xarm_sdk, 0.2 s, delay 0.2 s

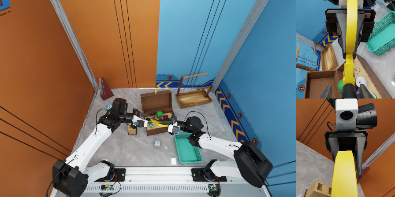R 215 5 273, 14 98 13, 72 -19 67, 10. L 235 63 274, 13 -93 -35, -72 15 -68, 36. Camera -127 59 879, 65 1 -76, 0 -100 -1
right.set_servo_cartesian([215.4, 4.5, 273.2, 78.6, -47.0, -179.5])
right.set_gripper_position(91)
left.set_servo_cartesian([234.6, 62.7, 273.5, -117.0, -40.5, -153.5])
left.set_gripper_position(330)

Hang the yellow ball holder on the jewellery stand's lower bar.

right.set_servo_cartesian([246.6, -74.8, 267.7, 86.5, -49.1, -188.4])
right.set_gripper_position(0)
left.set_servo_cartesian([229.1, 93.0, 283.2, -117.6, -40.7, -153.2])
left.set_gripper_position(331)
